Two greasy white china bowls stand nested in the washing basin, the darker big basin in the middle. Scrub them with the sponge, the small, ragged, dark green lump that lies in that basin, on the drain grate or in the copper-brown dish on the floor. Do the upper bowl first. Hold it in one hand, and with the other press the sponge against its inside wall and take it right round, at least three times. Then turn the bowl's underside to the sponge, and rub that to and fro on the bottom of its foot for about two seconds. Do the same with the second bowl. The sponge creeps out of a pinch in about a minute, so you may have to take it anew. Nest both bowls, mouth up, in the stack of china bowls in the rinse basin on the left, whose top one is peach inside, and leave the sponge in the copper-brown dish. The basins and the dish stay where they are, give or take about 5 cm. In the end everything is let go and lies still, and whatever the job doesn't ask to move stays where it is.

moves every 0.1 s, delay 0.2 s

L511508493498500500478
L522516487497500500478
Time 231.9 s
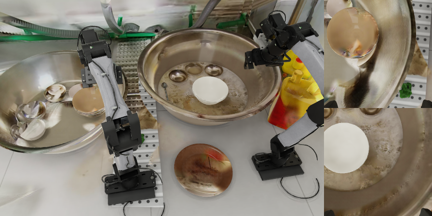C548 R597657451492587548599501516092 L446656423490588546598501519092

L531522481496500500488
L531519478498499501500
L528518479499497501500
L526520480498496501500
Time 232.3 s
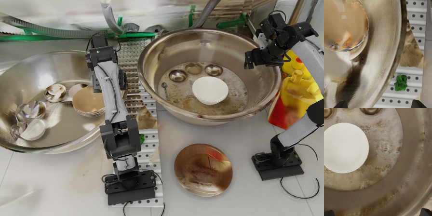C548 R597657451492587548599501516092 L454663419493591541599501514070

L518516486498495501500
L516517486498495500500
L517521485498494500500
L522526481497496500500
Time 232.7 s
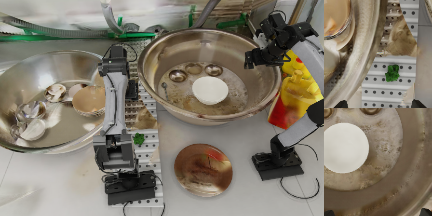C548 R597657451492587548599501516092 L464670413494593537599502512070

L516519485498495500500
L513520487499495500500
L513525488499495501500
L518532485497496500500
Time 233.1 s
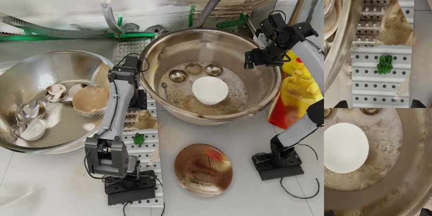C548 R597657451492587548599501516092 L472678408495595532599502511070

L512523489498496500500
L508524492499495500500
L507529493499496500500
L508536491497497500500
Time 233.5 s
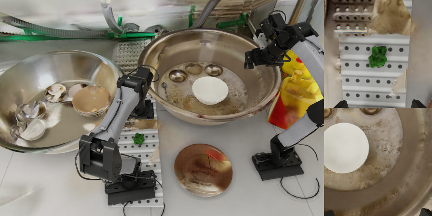C548 R597657451492587548599501516092 L478687404495596527599502511070

L505539494497498499500
L501537499498498498500
L500533501498499498500
L502521502499500497500
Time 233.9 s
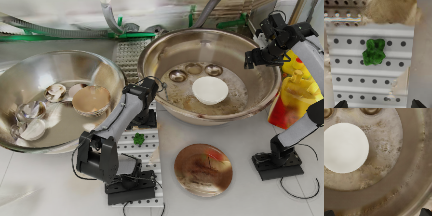C548 R597657451492587548599501516092 L480700400494598521599504511070

L499516505499500497500
L495516504498501497500
L493517503497502498500
L494516501497503498500
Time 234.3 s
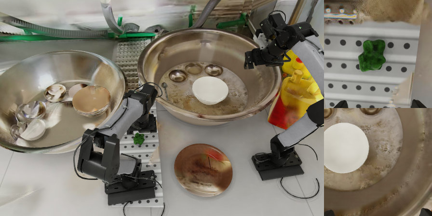C548 R597657451492587548599501516092 L479707401495598520599502513070

L497513501498504498500
L497511500498503498500
L498511499497503498500
L497511499497503499500
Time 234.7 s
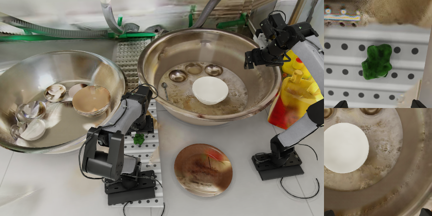C548 R597657451492587548599501516092 L477711403496598519599502513070

L497511498497503499500
L498509497497502499500
L499506497498502499500
L500504496498502499500
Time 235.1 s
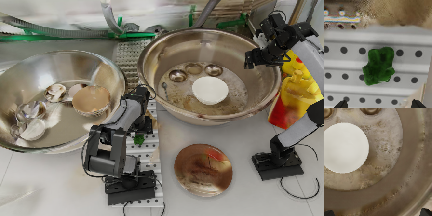C548 R597657451492587548599501516092 L476714404497598518599501512070

L500504495
L499503495497501499500
L499503495497501499500
L500503495
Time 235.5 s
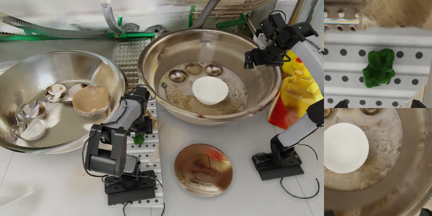C548 R597657451492587548599501516092 L476714404497598518599501511070

L500502495
L500502496
L500501497
L499501497
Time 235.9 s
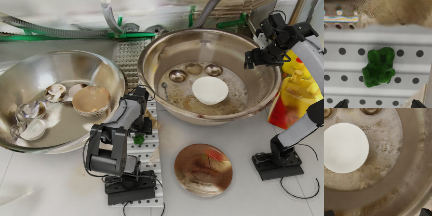C548 R597657451492587548599501516092 L476715404498599517599500510070

L499500498
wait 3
L501506497499495500500
L502513496499491500500
L501521502500492500500
L500523510502494500500
L502517518504496500500
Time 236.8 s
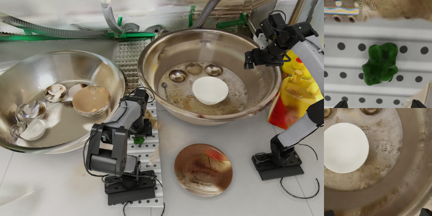C548 R597657451492587548599501516092 L475718401497599513599501513070

L502513521506497499500
L502510521507498499500
L501510518507498499500
L500509517506498500500
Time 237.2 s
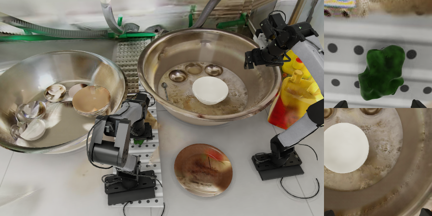C548 R597657451492587548599501516092 L475724402497599510599502515070

L500506516505498500500
L501505515505499500500
L500506514505499500500
L500507513505499500500
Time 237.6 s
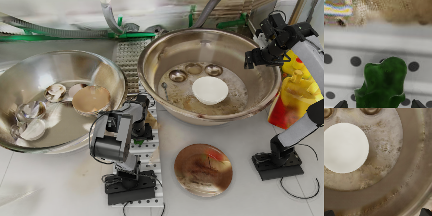C548 R597657451492587548599501516092 L475727404497599511599501516070

L500506512504499500500
L500503511504499500500
L500500511505499500500
L500499509504499500500
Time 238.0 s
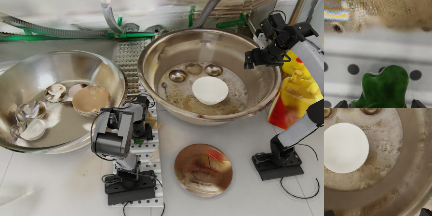C548 R597657451492587548599501516092 L475730405497599511599501517070

L500499508504499500500
L500499507504499500500
L500499506503499500500
L499499505
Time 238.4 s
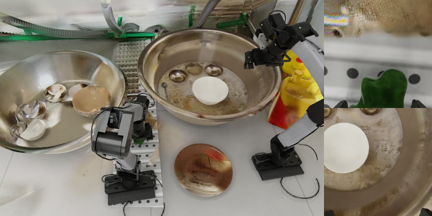C548 R597657451492587548599501516092 L475730406497599513599501517070

L499499503
L499499502
hold
hold
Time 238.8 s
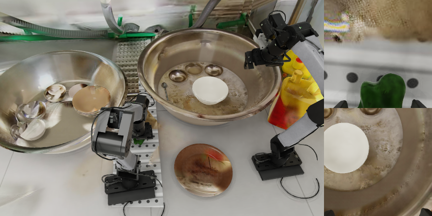C548 R597657451492587548599501516092 L475730407497599515599500517070

hold
L500499500500500500463
L500500500500500500463
L500499501500500500481
L500500500500500500489
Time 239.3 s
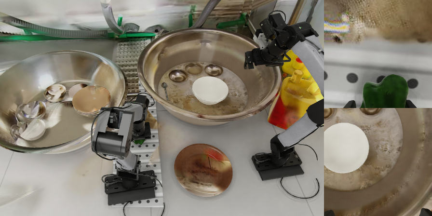C548 R597657451492587548599501516092 L475730408497599515599500517049

L500500500500500500489
L500499500500500500490
L500500500
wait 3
L501488495
L501476490
L503458483
L504444478
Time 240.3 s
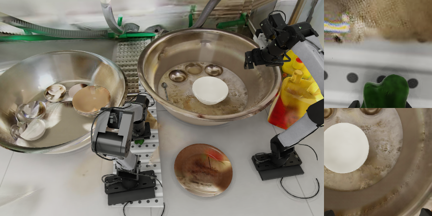C548 R597657451492587548599501516092 L475729407497599515599500517044

L517445470499507501490
L529452460496514502490
L536462454494520502490
L534465456494520502490
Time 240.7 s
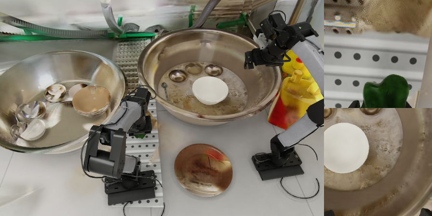C548 R597657451492587548599501516092 L479713404500598522599497512044

L531471462495518501490
L529476468496517501490
L521483475497512501490
L524488477498512502490
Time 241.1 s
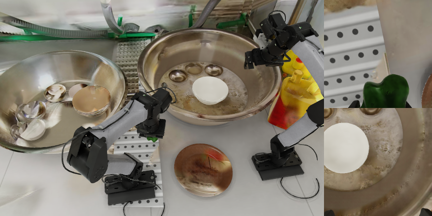C548 R597657451492587548599501516092 L494703393506598518599497485044

L528492478498514502490
L529493480499513501490
L530495482500512500490
L533497482501512500490
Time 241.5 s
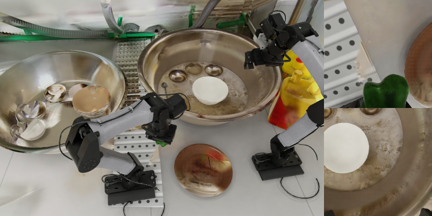C548 R597657451492587548599501516092 L503700386508599515595497468043

L538499481502513499490
L542502483502512498490
L545504485503511497490
L547506486503511497490
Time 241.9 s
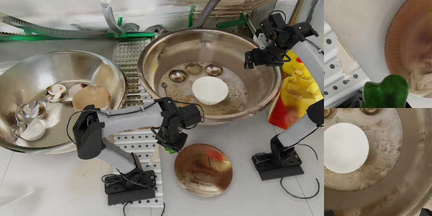C548 R597657451492587548599501516092 L512701379507599512588500452043

L538503491503508496490
L538505494503507496490
L540508495502508496490
L546513493502510497490
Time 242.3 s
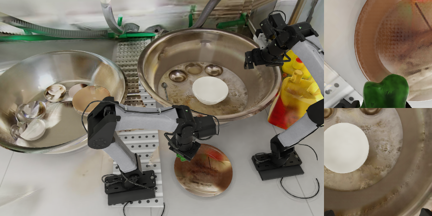C548 R597657451492587548599501516092 L523705374507599512582501442043

L538509494502509496490
L538511497501509496490
L540513499501510496490
L544519499501512497490
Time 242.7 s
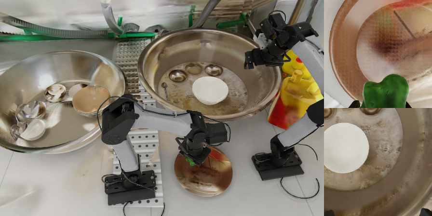C548 R597657451492587548599501516092 L533711373507599512578502438043

L534527498501510497490
L523531497500508496490
L514530496500506496490
L507532495500505498490
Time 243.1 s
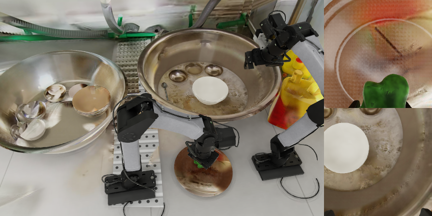C548 R597657451492587548599501516092 L542719374507599512574502433043

L505526495500504499490
L506519495500504498490
L505511495500504498528
L503508494500504499528
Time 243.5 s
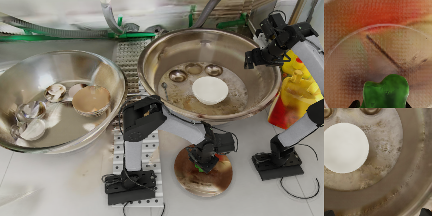C548 R597657451492587548599501516092 L543727374509599512574501432043

L502506494499504501517
L499506494499504502500
L498506494499504502500
L499505494499504502500
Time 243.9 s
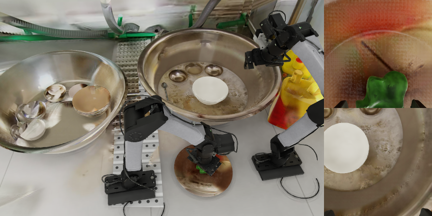C548 R597657451492587548599501516092 L544728374512599512574500432069

L499495494499504502500
L498484495499503501500
L500463497
L501443498
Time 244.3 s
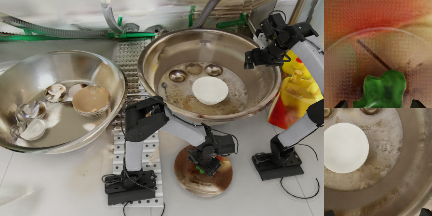C548 R597657451492587548599501516092 L544728373511599512572501430069

L502448498
L497464498
L489485497499500503500
L490492497499500504500
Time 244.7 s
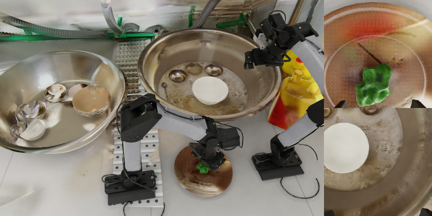C548 R597657451492587548599501516092 L547717374514598512571499430069

L494491498
L497490498
L499490498
L501491499
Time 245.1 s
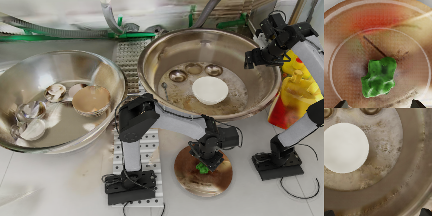C548 R597657451492587548599501516092 L544716373510599512571501430069

L501494499
L501496499
L501498500
L501499500
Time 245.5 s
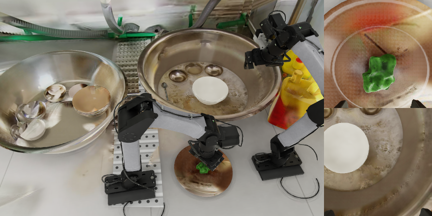C548 R597657451492587548599501516092 L544715373510599512571501430069

L501500500
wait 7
R492496492500500503495 L500490499501494495463
R485493484500500505495 L498480499502489490463
R478489475500501508494 L496470501502483486480
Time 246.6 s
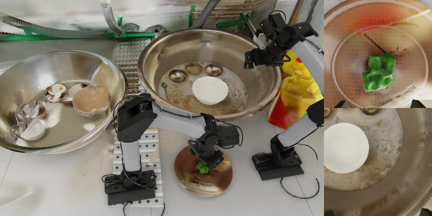C548 R597657451492587548599501516091 L544714373510599512571501430061

R475486468501501510495 L492469506503480486500
R477483462501502511500 L488473513503477488500
R479482459501503511500 L485476518503476491500
R489486469500504508500 L486487516502481496500
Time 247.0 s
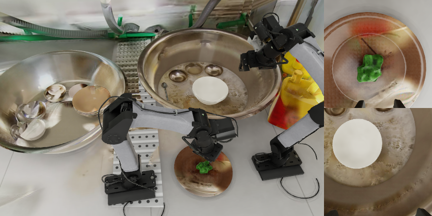C548 R588656445485587546598507519084 L546702372527595514578487439032

R490490471500504506500 L487486520502481496500
R490492469499503506500 L489481527501479495500
R490493470500502505500 L491479528502480494500
R491495468500502504500 L493474531502480492500
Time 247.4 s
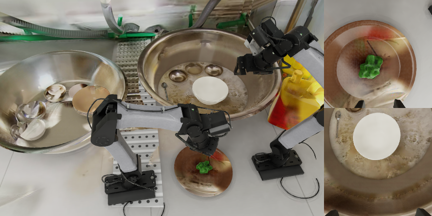C548 R580653435476586545596516522083 L543695374533593519586479453032

R492498467499502503500 L493473533502480492500
R492500468499501503500 L493476533501481494500
R493504468498501502500 L494475536501481494500
R494508467498501500500 L494476537500481494500
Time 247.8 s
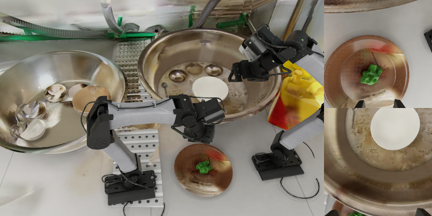C548 R572652424468585542594522527083 L541687382537590524591471469032

R494509467498500499500 L494478538499482494500
R495512467498500498500 L495482539498482494500
R495514468498500497500 L497487539497483494500
R494516468498499496500 L499490539496483495500
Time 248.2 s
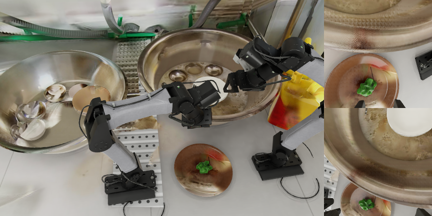C548 R566654412463586537591525532083 L539677393540586532592463486032

R494519468498499495500 L501496541495484495500
R493522469498498493500 L503500542494484495500
R492525469497498492500 L503502544494484494500
R491527471497498491500 L507507545494484493500
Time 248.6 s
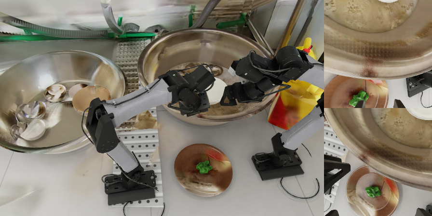C548 R561657399461587530589526538083 L537672405539584536590457503032

R491529472497497491500 L510511547495484492500
R490531471497496491500 L513514549495483492500
R493522480498498493500 L513510538497488493500
R492524480497497493500 L514512538498487492500
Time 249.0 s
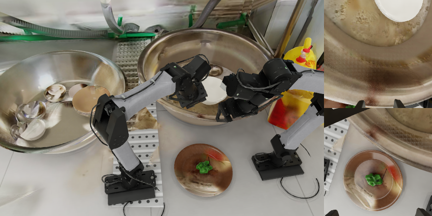C548 R558665388467591524588520543083 L536675416536586537587455521032

R491529480496497492500 L514515539498486491500
R490537475495495490500 L515522546498483491500
R492530480495496492500 L513519539498487493500
R492531483495496492500 L514521538498487493500
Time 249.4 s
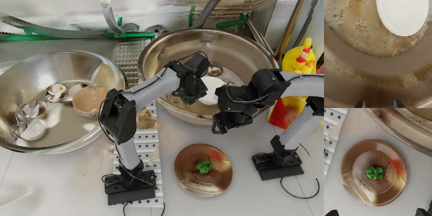C548 R554673382473594520587515547083 L538679425535586537581452534032

R493534484495496492500 L514523539498486493500
R492542482494494489500 L515529544498483492500
R494537485495494490500 L513524538499486493500
R494537487495493491500 L513525537499486493500
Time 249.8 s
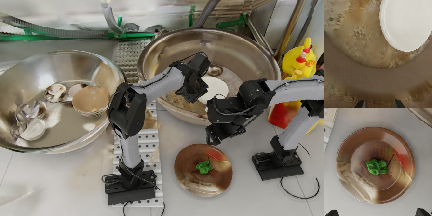C548 R551682377479597515586511549083 L540686433534586538574451546032

R495538490495493491500 L513527538499485493500
R496543491495493489500 L514532540498484493500
R498538493496494490500 L511529536498486494500
R499533497496495492500 L510524532500488495500
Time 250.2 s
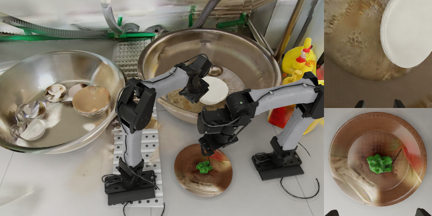C548 R548694373486599509584507553083 L544694441533586539566450556032

R501528501496496493500 L509519530501489495500
R502527504496497493500 L508518528501490496500
R503526503497497493500 L505519526500491497500
R505522502497497494500 L503518524501492498500
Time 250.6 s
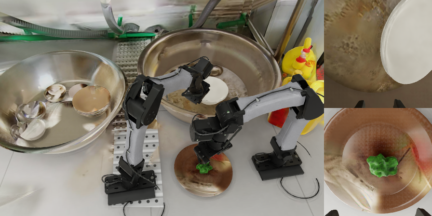C548 R546703372492600504583504556083 L547700446532586539558450564032

R505518502498497494500 L502516523501493498500
R506516502498498494500 L502515521501494498500
R506516503499498494500 L502515521501494498500
R508517503499498494500 L502516520501494499500
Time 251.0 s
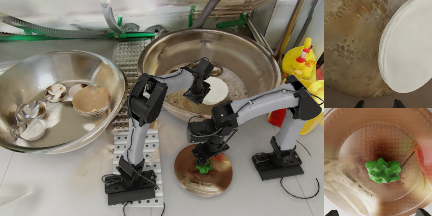C548 R545708372494600502582504557083 L548703449532586539554450567032

R508516503499498493500 L502516520501494499500
R508514503499498493500 L501515518501495499500
R508511502499499494500 L500513517501495499500
R509508502499499495500 L499511516501496500500
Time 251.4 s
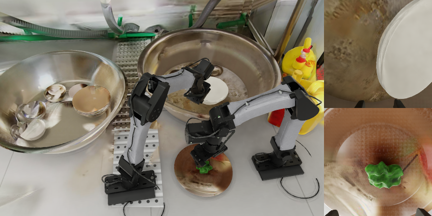C548 R544711372495600501581503558083 L549705450532586539552449569032

R509507502499499495500 L499511515501496500500
R510507502500499495500 L498511514501496500500
R510506502500499495500 L498512513501496501500
R509506502500499495500 L498510512501497501500
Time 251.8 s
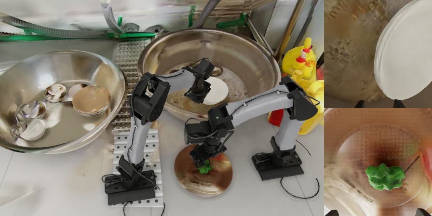C548 R544712372496600500581503559083 L549705451532586540551449569032

R507504502500500496500 L498505509
R507503501500500496500 L499500506
R506501500 L500497503
R505500500
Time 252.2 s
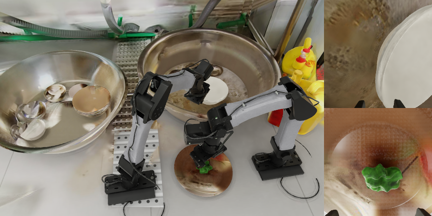C548 R545713373498600500581502559083 L549709454531586540550449571032

R504500500
R502499500
hold
hold
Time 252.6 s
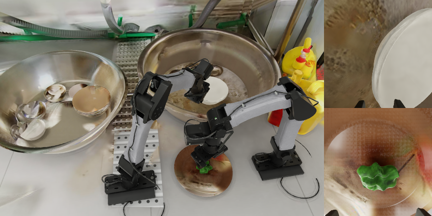C548 R546714373500600500581500559083 L549708455530586542549448570032

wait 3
R496505504 L500505501
R493511509 L500509502
R494519508 L500509502
R494525505 L499510502
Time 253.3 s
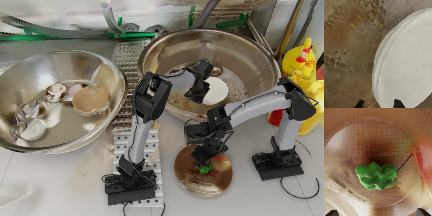C548 R547714373502600500581499559083 L549708455530586542549448570032

R494526501500499503500 L498509501
R491523500500499505500 L498509500
R489518500500500506500 L498509499
R488513500500500506500 L497509499
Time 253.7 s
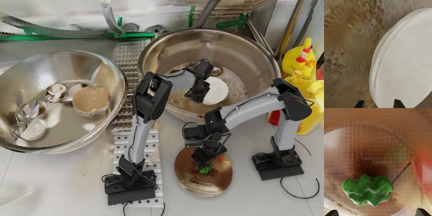C548 R548721375505600500581496559083 L549708455531585542549447570032

R489510500500500505500 L498511500
R490508500500500504500 L499513501
R492508500500500504500 L500514501
R493509500500500503500 L501513501
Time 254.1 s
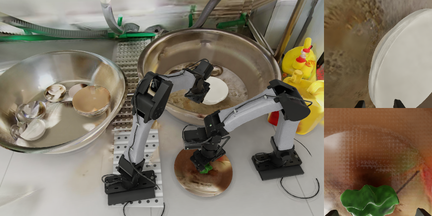C548 R547725375503600500581498559083 L549709456531585543548447570032

R494509500 L501512502
R494507500 L501509502
R494505500500500503500 L500506501
R494504500500500503500 L499503500
